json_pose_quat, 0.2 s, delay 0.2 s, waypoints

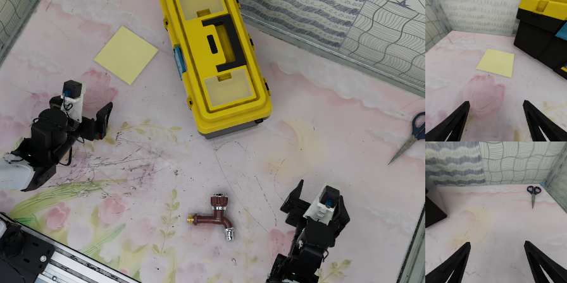R 391 -294 81, 90 5 -42, 3 -100 -5, 87. L 372 282 64, 88 4 -48, 8 -100 6, 87. Camera 132 -153 1199, 23 11 -97, 42 -91 0
{"right": {"position": [0.391, -0.294, 0.081], "rotation": [0.029, -0.844, -0.001, -0.536], "gripper": 0.087}, "left": {"position": [0.372, 0.282, 0.064], "rotation": [0.006, 0.859, 0.048, 0.510], "gripper": 0.087}}

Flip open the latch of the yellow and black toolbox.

{"right": {"position": [0.378, -0.279, 0.088], "rotation": [0.079, -0.874, 0.050, -0.477], "gripper": 0.039}, "left": {"position": [0.382, 0.273, 0.076], "rotation": [0.084, 0.846, 0.083, 0.520]}}
